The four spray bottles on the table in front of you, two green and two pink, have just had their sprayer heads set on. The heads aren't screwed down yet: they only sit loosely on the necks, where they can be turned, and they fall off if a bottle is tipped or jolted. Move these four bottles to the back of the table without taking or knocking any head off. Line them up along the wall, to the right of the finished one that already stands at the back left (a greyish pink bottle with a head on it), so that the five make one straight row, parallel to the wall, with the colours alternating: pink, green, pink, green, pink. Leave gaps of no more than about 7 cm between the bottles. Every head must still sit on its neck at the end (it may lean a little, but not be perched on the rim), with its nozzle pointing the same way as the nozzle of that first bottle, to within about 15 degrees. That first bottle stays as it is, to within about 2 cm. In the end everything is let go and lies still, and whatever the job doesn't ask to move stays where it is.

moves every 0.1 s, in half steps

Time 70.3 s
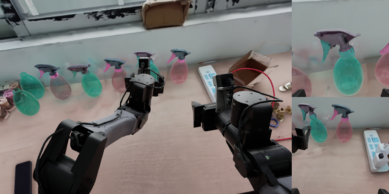C552 R540620337486544589599500516091 L494641386505524597600500495091

L520560499481496503500
L522564499481496503500
L520570499481498505500
L515578496483498506500
L506586497483498506500
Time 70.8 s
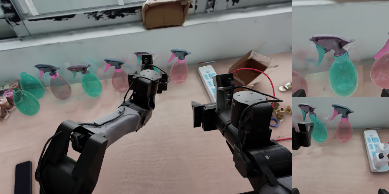C552 R540620337486544589599500516091 L496638386505525597600499496091

L505584497483498506500
L506584497483500506500
L506582497485500506500
L506580499485500506500
L506570497487500506500
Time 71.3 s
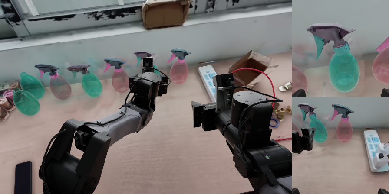C552 R540620337486544589599500516091 L497645386504530595600500496091

L505546497492500503500
L502516498
hold
hold
hold
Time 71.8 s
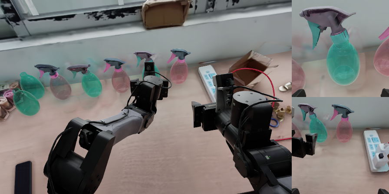C552 R540620337486544589599500516091 L497649386504533594600501496091

L499502506498506500460
L498504512496514499460
L502504516493518495477
L507504521491524491500
L502500531490524484500
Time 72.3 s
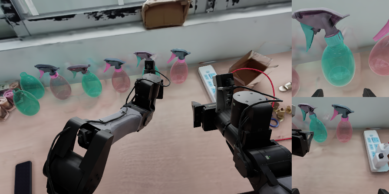C552 R540620337486544589599500516091 L499648387510534594599498490049

L497502536487524480500
L495502540485524476500
L497502540484524472500
L497500540484522472500
L495498538484520472500
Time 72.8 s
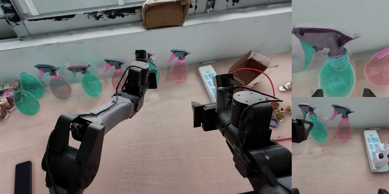C552 R540620337486544589599500516091 L496645396523536591597483482049

L491494535487514474500
L487490533491510477500
L500494526497504481500
L511498522502500484500
L514504512501500490500
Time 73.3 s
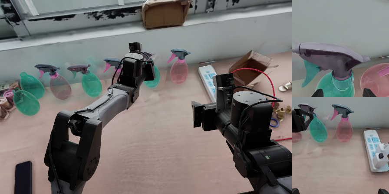C552 R540620337486544589599500516091 L495643402527534590594472482049

L510506514503500492500
L508496517507498493500
L507490519509498495500
L507488519511498495500
L508492515508500497500
